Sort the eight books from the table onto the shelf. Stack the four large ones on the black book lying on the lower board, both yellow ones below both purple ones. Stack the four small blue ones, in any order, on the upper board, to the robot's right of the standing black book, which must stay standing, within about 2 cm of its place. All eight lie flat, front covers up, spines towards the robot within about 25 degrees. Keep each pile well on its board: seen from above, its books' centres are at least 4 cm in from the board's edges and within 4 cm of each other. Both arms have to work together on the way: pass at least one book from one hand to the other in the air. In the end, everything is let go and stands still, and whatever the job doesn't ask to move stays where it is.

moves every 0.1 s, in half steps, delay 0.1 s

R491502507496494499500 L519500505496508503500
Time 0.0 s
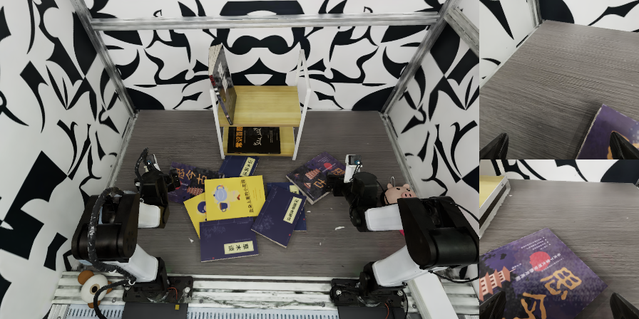C554 R587702378503547588600497499091 L421700380473542587596501529091

R480502515489488495500 L536500511491516505500
R467502523483482492490 L563498518485528510500
R453500529479474491490 L578490525484536514500
R458502518483478494494 L560482524491528511500
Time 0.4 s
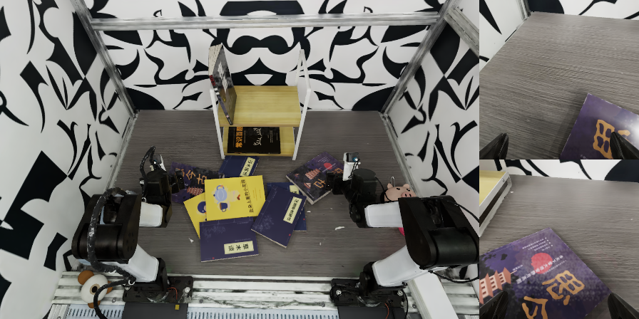C554 R585701381500551586600494504082 L429702381481547586598506519091

R455510510477474493493 L561484518490530514500
R450516505473472492493 L570488512486532514500
R456508506477476493500 L556484512489526512500
R450508505477472493495 L566480511490530514500
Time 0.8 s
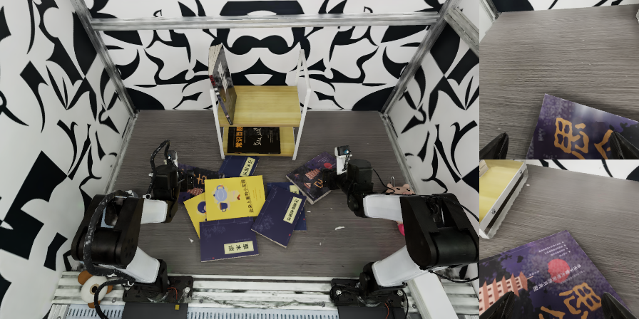C554 R579700384493558581598491515075 L440701383492552585599512502091

R449516499473470492495 L569482505488534516500
R455514498477474493500 L553482505492528513500
R451512497475472493500 L563478501492532513500
R449514493473470494500 L570478496490536514500
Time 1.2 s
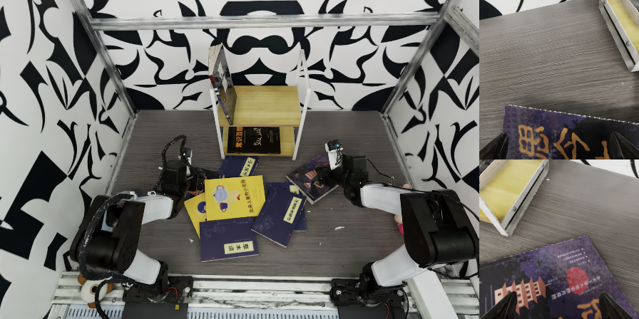C554 R574701385486565575596490526071 L450701382502557582597517485091

R457512494477474495500 L556478498491528511500
R452512490477472495500 L566474493492532513500
R447514485473468496500 L569476486490536516500
R454512488477474497500 L553478489493528511500
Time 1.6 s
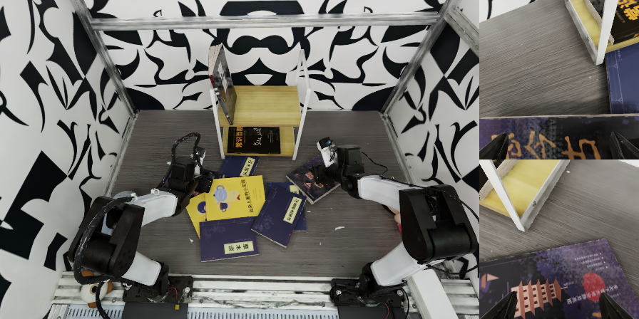C554 R568702385480573566592490539071 L460700380511563577593522469091

R449508485475470497500 L560476484493532511500
R447510479473468498500 L567480477492536513500
R455510482477474497500 L552478485495528511500
R451510479476470499500 L562476479495534511500
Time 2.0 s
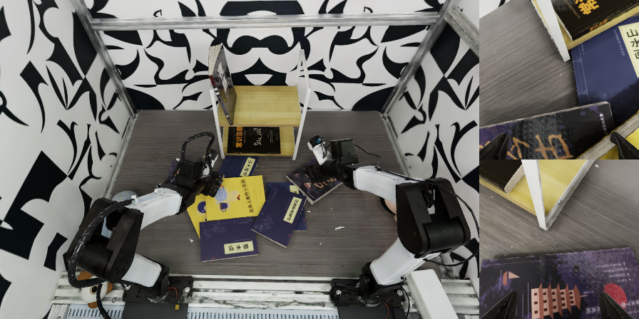C554 R561702386474578556586492550071 L470699376520568571584525453091

R449510471473468498500 L563478471494536513500
R439506470469462498500 L573478462492544515500
R435502465469460498500 L582478454492548515500
R435504456466458501500 L578482449492548515500
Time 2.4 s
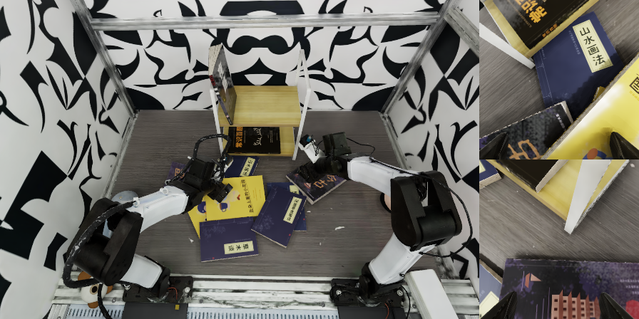C554 R554702385468584544578496563071 L480698370528573562571528436091

R439506450464458501500 L573488445492548515500
R440506444464458501500 L569490442492550515500
R441502438464458503500 L568492440492550515500
R440498432462458503500 L566494436492550513500
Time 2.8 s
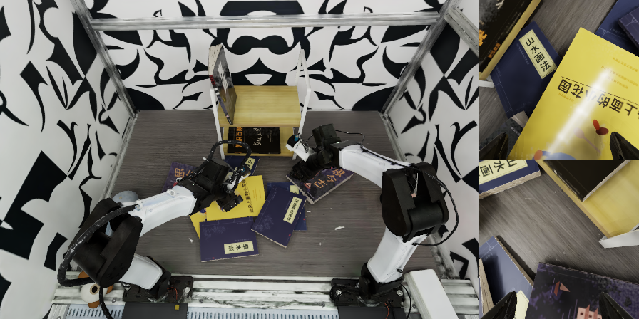C554 R546702381462588527565504576071 L492699361536579550551529419091

R442496431462458505500 L563496433492550513500
R444496429460458505500 L557500430490550516500
R449496424460460505500 L553500430490548516500
R463498435466470505500 L538500450491536511500
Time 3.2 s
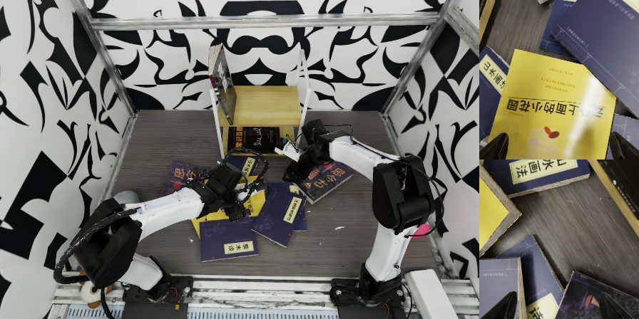C554 R537701376457590509550515586071 L501699350541583537527528408091

R469498436470474504500 L528500456493532509500
R474496441473478506500 L524500458493528509500
R472494447475478506500 L525498460495528507500
R473492451475480506500 L527496464495526507500
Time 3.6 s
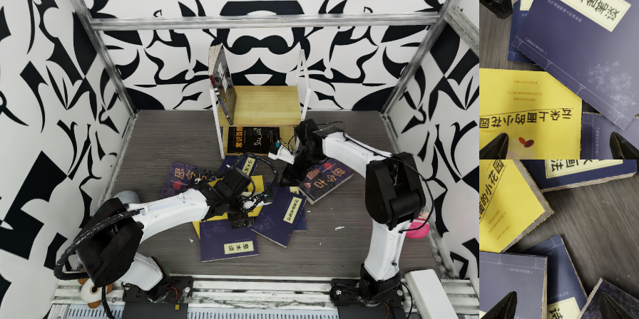C554 R534702371456590497541523589071 L505700342542586529512526404091

R476492455477482505500 L522494469497522505500
R478492457478486505500 L519494475497518505500
R482494458478488505500 L515494480496516503500
R482492460480488505500 L516492482496514503500
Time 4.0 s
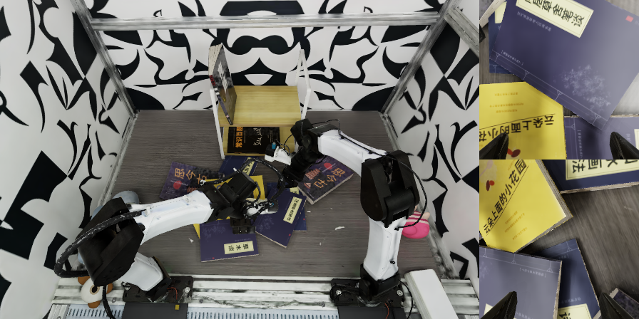C554 R532701369456589490535527590071 L507700338542588524502525403091

R483492462480488505500 L516492484496514501500
R481492462480488505500 L516494482496514501500
R483492464482490504500 L514494484496512501500
R487494467482492504500 L511494490498508500500
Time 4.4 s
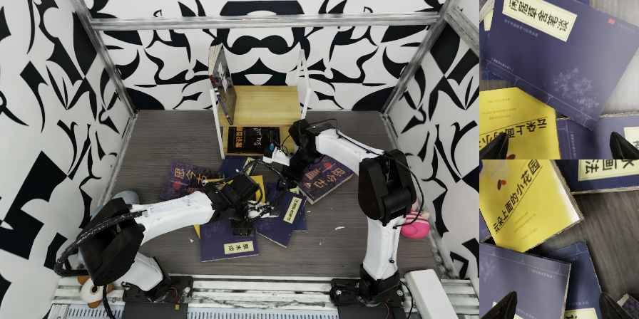C554 R530701367455588486531530590071 L508700335542588521497524403091

R490494471484494504500 L509492495
R492494473486496502500 L510492499
R492494475486496502500 L508492499
R492494475486496502500 L508492499
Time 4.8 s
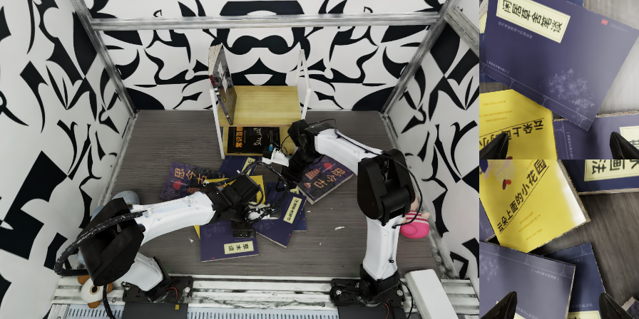C554 R530701366455588484530532590071 L508700335542588520495524403091

R493494479488496502500 L508492501
R496498482490498501500 L506496499
R498498488494498501500
R501500494
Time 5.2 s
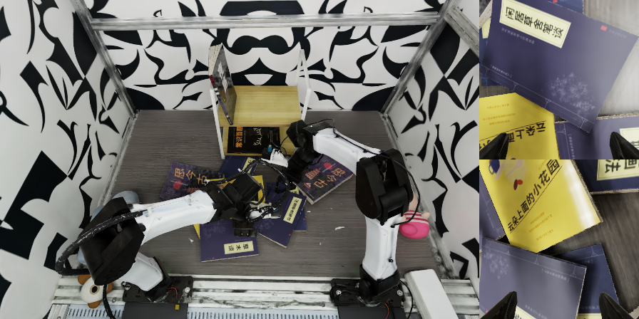C554 R529700364455587479529537589071 L510699335543588519494524403091

hold
hold
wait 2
R508520497502504500500 L504530499500502500500
R515540490502506500500 L508560499500504500500
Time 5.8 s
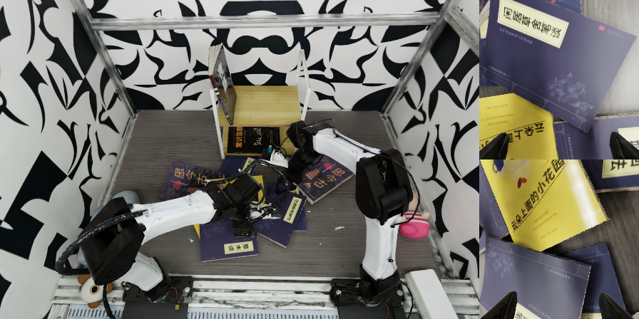C554 R529700363454586478528537589071 L510700335543588519494523403091

R516544488500506500500 L508562499
R512536496502506500500 L504556497
R504524514508506503500 L506536503503502495500
R504524514508506503500 L509526505505502493500
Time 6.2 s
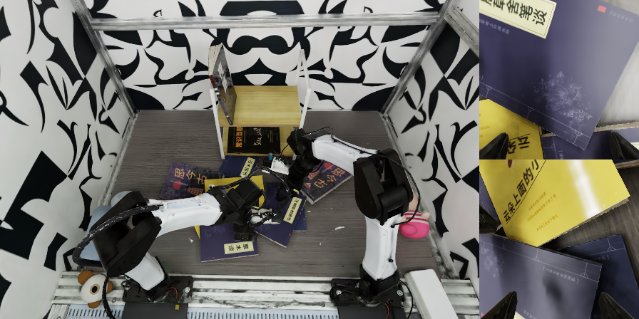C554 R530707360455586477528538588071 L510709334541589517492522403091

R507526509504506501500 L504528501
R507524507 L498526498502500500500
R509524505500504498500 L494526497
R514532496495506495500 L483532494499500506500
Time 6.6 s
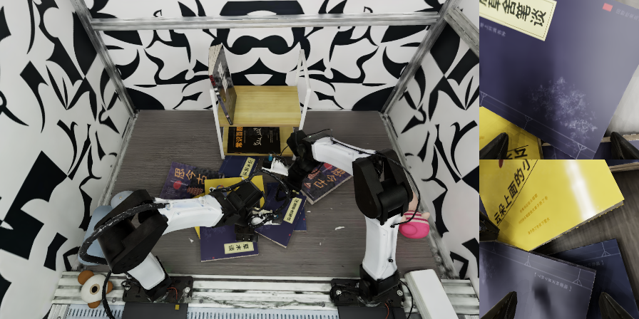C554 R530709361454586479528537589071 L511711335543589518492523403091

R519536489493506491500 L472542490496500513500
R518534481492506489500 L469546492494500517500
R517532477494506489500 L465548495495498519500
R516532471492506489500 L470542500496498517500
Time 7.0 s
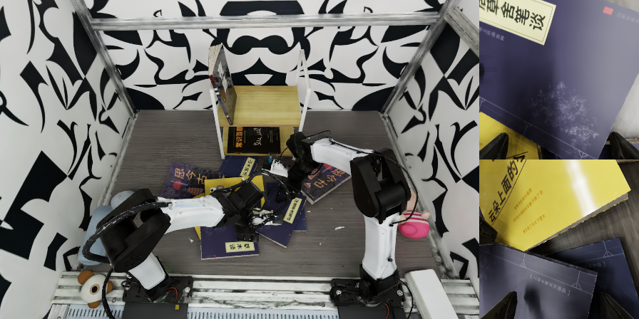C554 R530711360455586478529538588071 L512712335544588517491523403091

R513532464490506489500 L473538506498498516500
R510530456486504488500 L476534513500496514500
R509530448484502488500 L474526520502494514500
R508528440480500489500 L477518523506492511500
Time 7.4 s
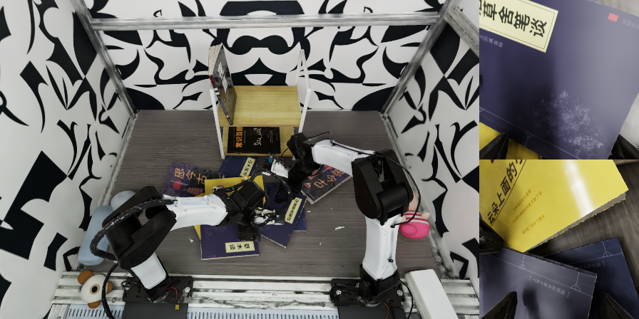C554 R530711360454586480530537588071 L514713336544588516490523403091

R507528434476500489500 L478512529509492509500
R507528432474500489500 L480508531511490507500
R507526434474500489500 L482504533511490505500
R507524432473500492500 L484502532513490504500
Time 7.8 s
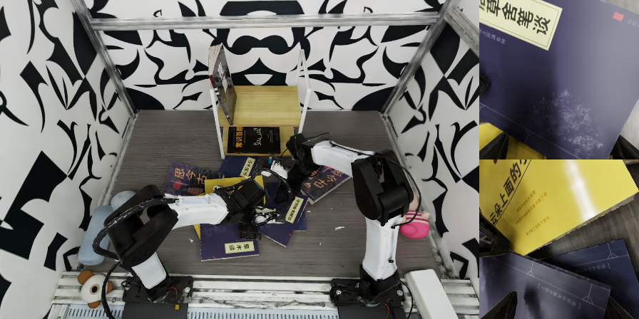C554 R529711360454586480530537588071 L514713337544588517490524403091

R507522430473498492500 L487498536514490502500
R504522429471498492500 L491494540516488500500
R504520429471498494500 L492492542516488500500
R504520429471498494500 L492492542516488500500
R504520429471498494500 L492492542516488500500
R504520429471498494500 L492492542516488500500
R504520429471498494500 L492492542516488500500
R504520429471498494500 L492492542516488500500
R504520429471498494500 L493492539516490500500
R504520429471498494500 L493492539516490500500
R504520429471498492500 L493492539516488500500
R497504434478498505500 L500478540511490492500
R490488441486496518500 L505464540508492487500
R483474448492494531500 L511450539503494481500
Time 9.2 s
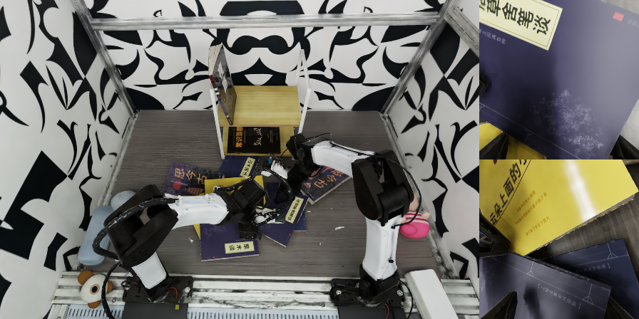C554 R529711360453586481530536589071 L514713337545588516490522403091

R475458453498494541500 L519436538503496477500
R478444455503492550500 L521428535497498476500
R482432454508492557500 L525420533492500475500
R486426458513492563500 L530414530488506473500
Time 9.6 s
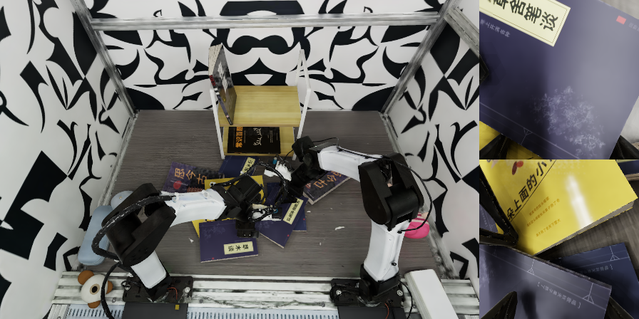C554 R529708359439579487524533591071 L512711337547588508491513401091

R486430459513492565500 L534414528484512474500
R484436460512490561500 L535422521484516474500
R482440460512490557500 L537434517485520476500
R484442458514488555500 L536448513485522478500
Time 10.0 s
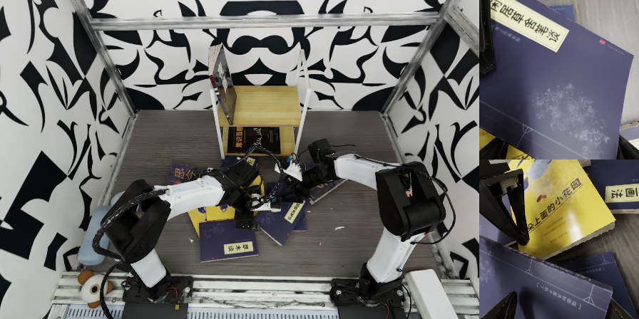C554 R531701359423563496517527595071 L513703338551586494486501401091

R484440460514488555500 L536450513485524478500
R487440461516488554500 L538448515489524475500
R487440463518486556500 L538448515490524475500
R489440463518486554500 L540446513492522471500
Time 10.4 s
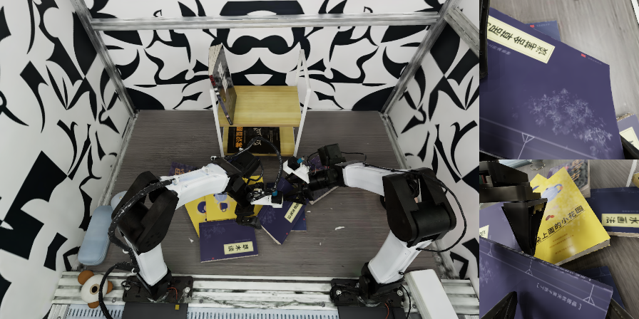C554 R531697358412547502513518597071 L515700337552583478475490404091

R489438465518486554500 L540446513494520469500
R493442461520484554500 L537444507491520461491
R496446458520484556500 L536444501488522455491
R496458458512486541500 L531456502484512458490
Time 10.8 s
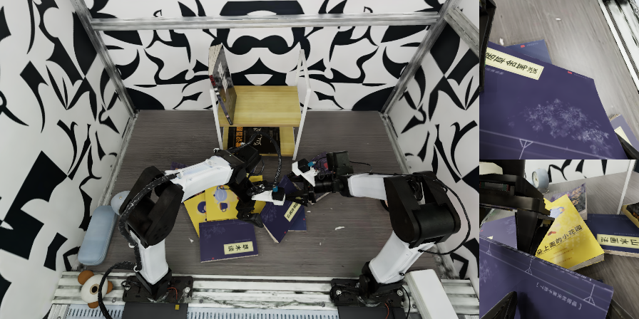C554 R533694358405530508511510599071 L517696335556575466464486408084

R495472462504486526500 L525466507480502460494
R492478469500486516500 L523472505479486477504
R494486469498486512500 L522478499477476493500
R496490472495488511500 L523482491475466506507
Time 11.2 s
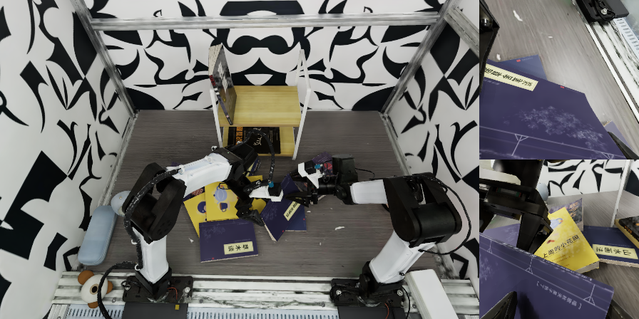C554 R534692358403524509512507599071 L518695335562568461465479409085

R501492482497490508500 L522480485471462512500
R507492491497492506500 L524476481470458516500
R512492502499494504500 L522472481468456519500
R517488506499494504500 L520476485469452521489
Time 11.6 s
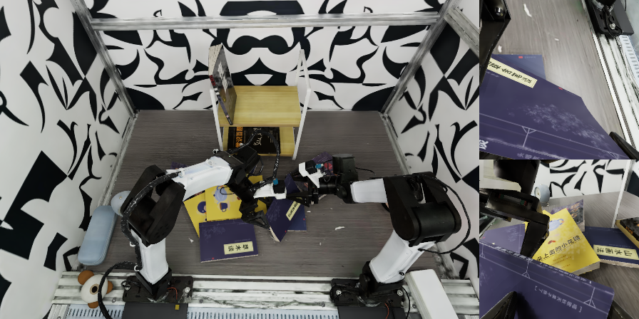C554 R534692359403524508510509599071 L521694334563569464484466407088

R523486509 L518480485467452523489
R529482516 L516486486463452523481
R531482520 L516490486461454524487
R527482520502502502500 L517490490461454522481
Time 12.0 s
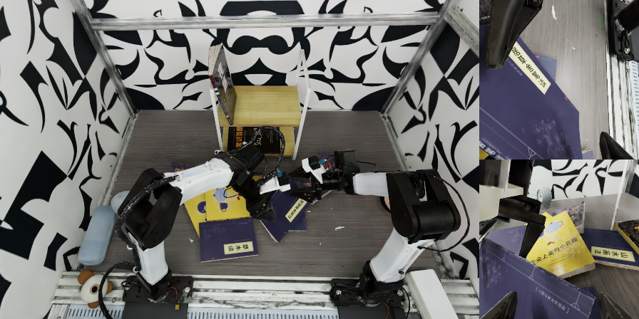C554 R537689361403522505507508599071 L524693336563572471511455411066

R525486519 L518490496463454521487
R517492510 L516492500462454519480
R511494507 L514498500462454519486
R508498501 L510504501460452520480
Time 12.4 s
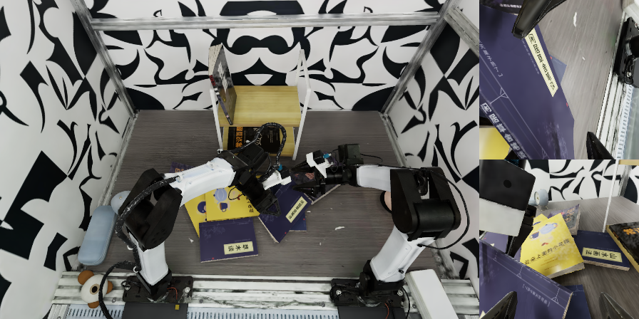C554 R539687364403522506508507599071 L525692339563574476535446424041

R506498501 L508508499460454520487
R506496503 L507504493470466514493
R507496505 L505504491469468512500
R506496503 L503504494467464513500
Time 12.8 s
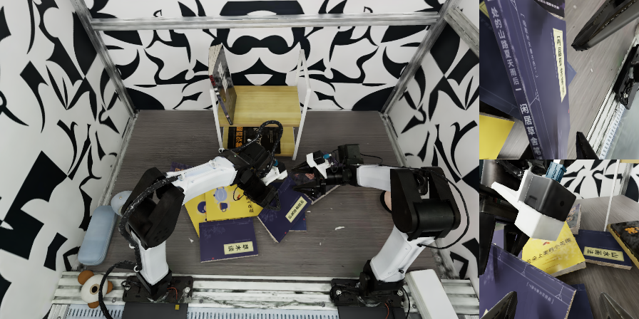C554 R540688364403522506508508599071 L525693341561576480554441440029

R505496503 L505504491473472510500
R502496502 L503506492471472510487
L501508490469470510487
L500504488477480507477
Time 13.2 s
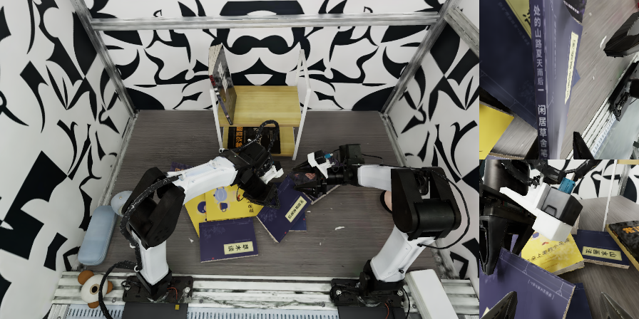C554 R540687364403522506508508599071 L525695342560578481565439455017

L502502486484490504483
L504500483488498502494
L500504484490498503494
L498504484490498503494
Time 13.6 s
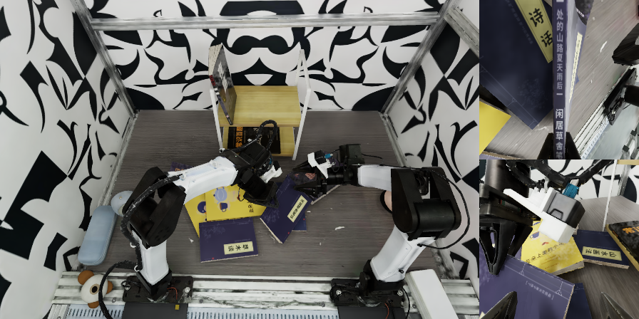C554 R540687364403522506508508599071 L526694342561577481566437460006

L498504484490498503494
L498504484490498503494
L498504484490500503494
L498504484492500503494
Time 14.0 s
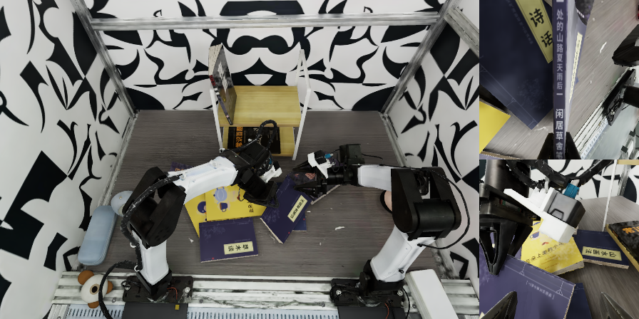C554 R540687364403522506508508599071 L526694342561577481567437461006

L496504486492500503494
L496504486492500503494
L494506489494500503494
L495506491
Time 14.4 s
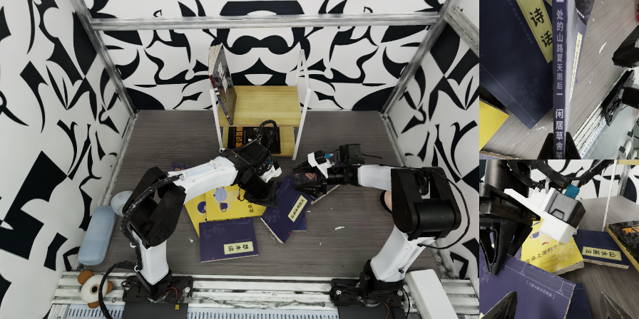C554 R540687364403522506508508599071 L526694342561576481567436462006

R520484483498498500500 L490482485493502505494
R539472464492494501500 L483460480489502510494
R537472465492494501500 L485460480491502509494
R547462471492496501500 L493436493498500502494
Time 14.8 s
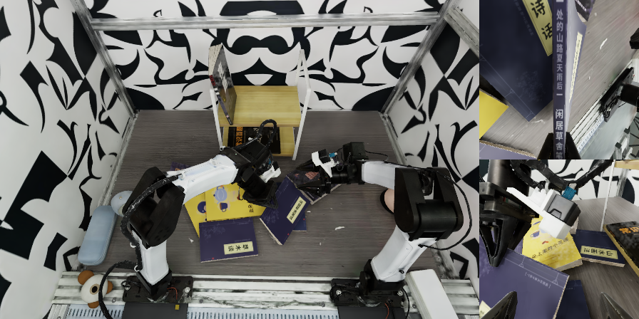C554 R546684365403522507509505599071 L524692340557578476571438466006

R555460476488496500500 L503412508508498497494
R540480482479500493500 L513412522520488495494
R522514481468502486500 L519424532529480494494
R498550456451502479500 L516436528535468493494
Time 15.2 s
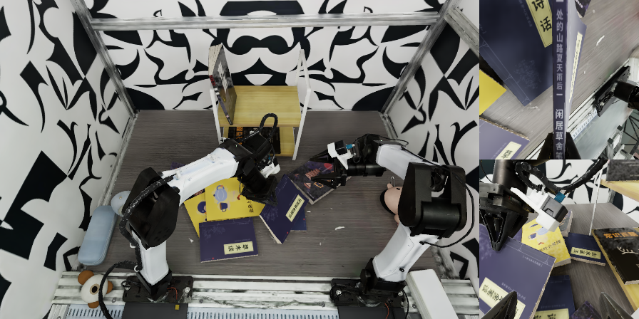C554 R554677366403523509511504599071 L524685340555581479575441470006

R491560449445502469500 L516440530541460492494
R492562445441504466505 L515436532542452486494
R495556446442508464505 L517430538542450482494
R499554450444512461506 L518422544541448476494
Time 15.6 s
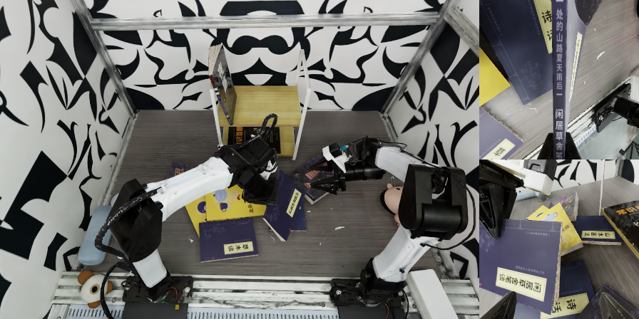C554 R553683361407536505514523596075 L523681339555584499581447477006

R503558451444514461500 L518416546540448470494
R506558457448518461505 L516412542540448466494
R511558460450520460500 L514406541537448463494
R513558462452524460500 L512400541537448459494
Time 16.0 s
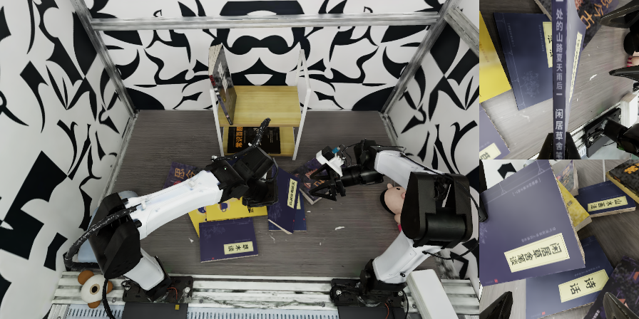C554 R553688356414551502526540588080 L523676339557580520582444490007

R515556466456526460500 L510396543534448455494
R517554465458530459506 L506396544534448453494
R518552467460530461506 L504394544532448451494
R516544470467526466505 L502394544531448449494
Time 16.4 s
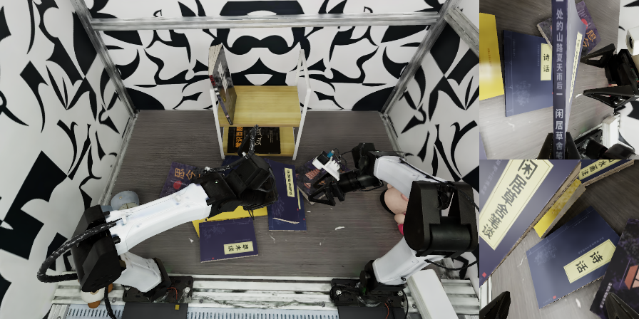C554 R555693352424564502543549576085 L522669341559571539576435503006

R514540472474522471500 L500394546531448449494
R511532478481514478500 L497396551529446449494
R508526483488508486500 L495398553529446449494
R504522487490504489500 L494400557530444451494
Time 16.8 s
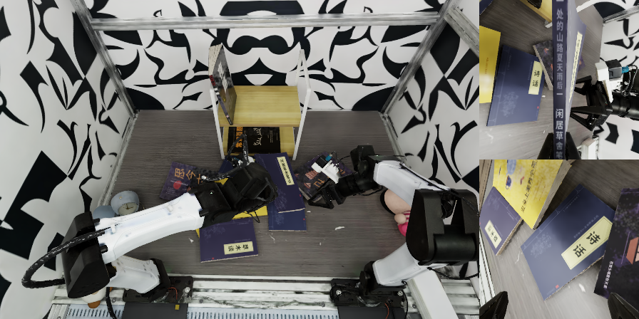C554 R556695350430571503554551568087 L521663344556560556565426514006

R502520486493502491500 L492402558530444451494
R502520486493502493500 L492406560530442453494
R502518486493500493500 L490412562528440456494
R500514488495500495500 L493424564527440460494
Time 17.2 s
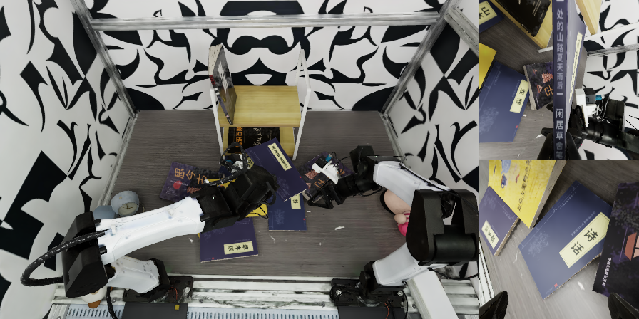C554 R557697350431573502556551566087 L520658350546549575550417524006

R501508494 L493426564527440462494
R501506494 L496416561531440461494
L496408557535440459494
L494412543531454463494
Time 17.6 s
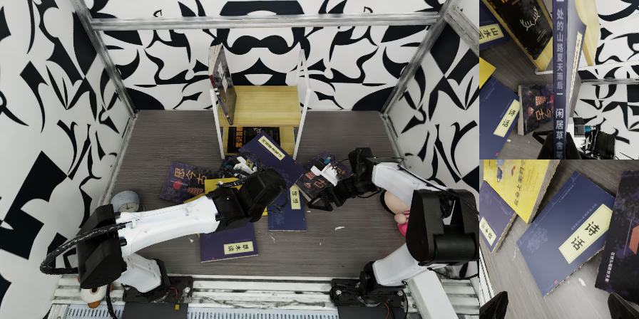C554 R557698349432574501556551565087 L520658356531542585540413529006

L489418540531454463494
L487420536531454463494
L492424531528460466494
L491428525530458466494
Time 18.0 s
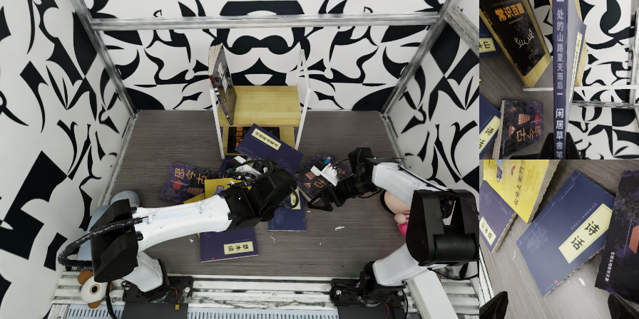C554 R557698349432574501556551565087 L520656360518533593528408528006

L487430524531454463494
L487432520535450461494
L484438518535448461494
L488442512532454465494
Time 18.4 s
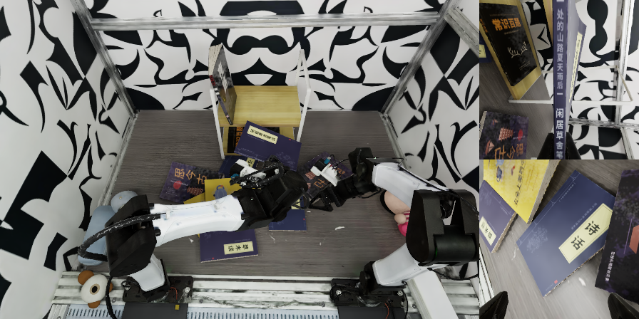C554 R557698349432574501556551565087 L520654362504524597516404523006

L491444507528462468494
L490446503525472474494
L488450502519480477494
L488452504516484482494
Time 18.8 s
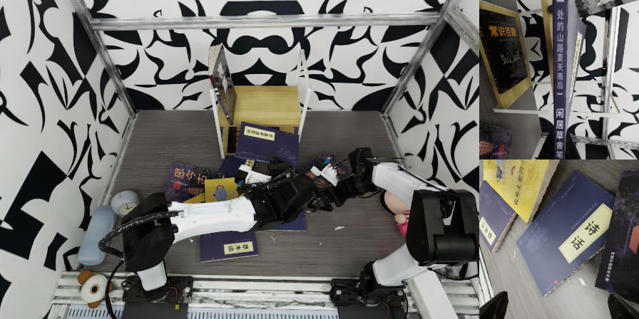C554 R557698349432574501556551565087 L521653363494517598508402517006

L490454503514488484494
L492456503512488484494
L492458501512490486494
L494464501511492488494
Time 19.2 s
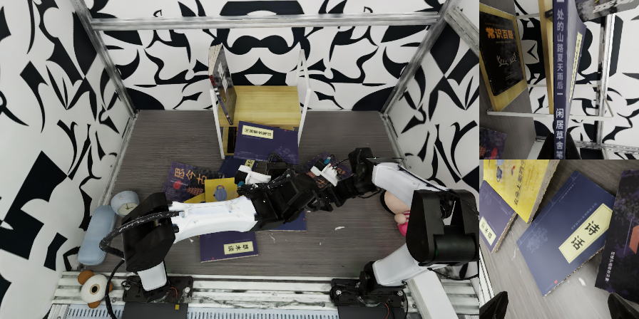C554 R557698349432574501556551565087 L520650363491514599503401515006

L496476501507496491494
L498484500
L498490500
L500494500
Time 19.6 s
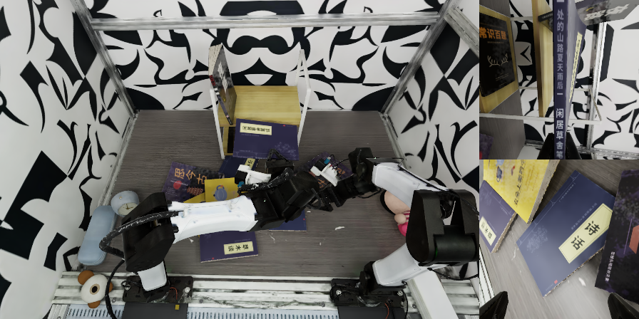C554 R557698349432574501556551565087 L519648363489511599499401511006

L500496500
L498496498
hold
hold
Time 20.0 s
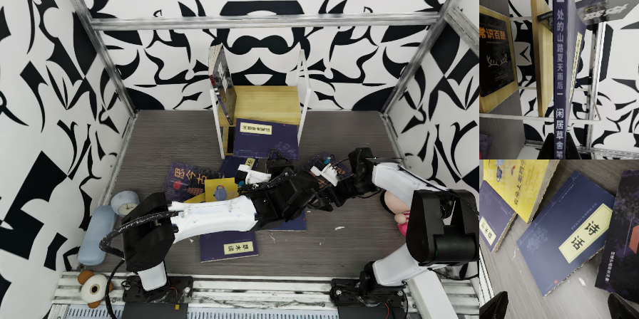C554 R557698349432574501556551565087 L519648363489511599500401511006

hold
hold
hold
hold
L502506500
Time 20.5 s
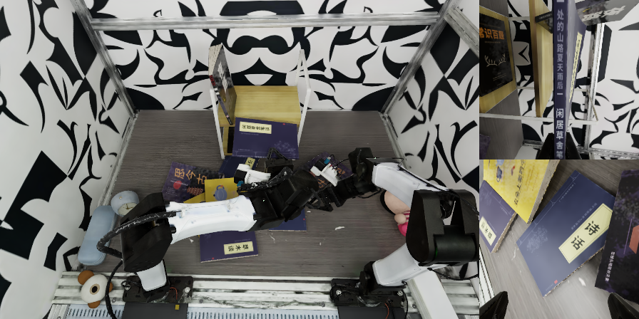C554 R557698349432574501556551565087 L519647363489511599499401511006

L502506500
L505504520
L509500539500504502494
L511500567
L510502589
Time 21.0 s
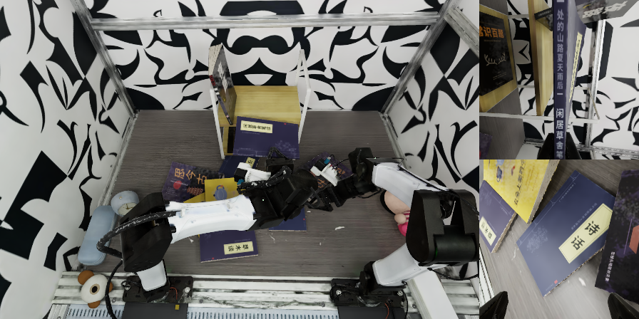C554 R557698349432574501556551565087 L519646366491511599500401511006

L513508581
L519516580
L523518582
L523514576
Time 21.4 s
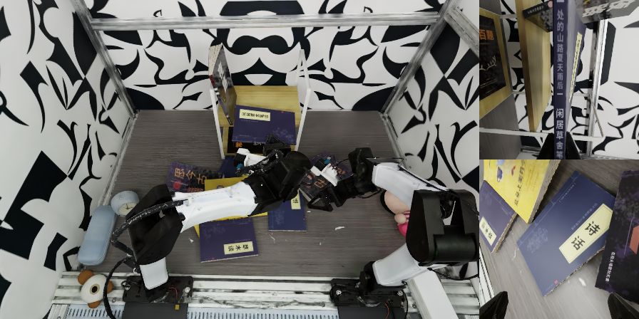C554 R557698349432573501556551565087 L520647378490511599500401511006

L517516582
L518516584
L519514576500504500494
L517518580
